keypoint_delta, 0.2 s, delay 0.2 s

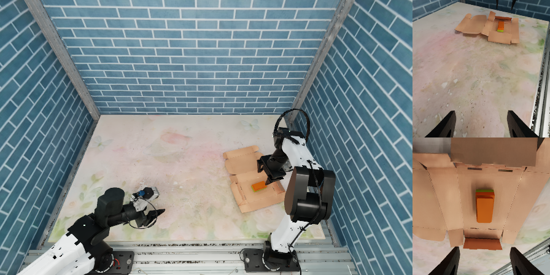R 260 786 418, -22 97 -8, 35 0 -94, 59. L -165 756 287, 76 48 45, 51 -1 -86, 59. Camera 889, 1 78 63, 100 -2 0

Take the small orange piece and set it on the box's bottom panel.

done
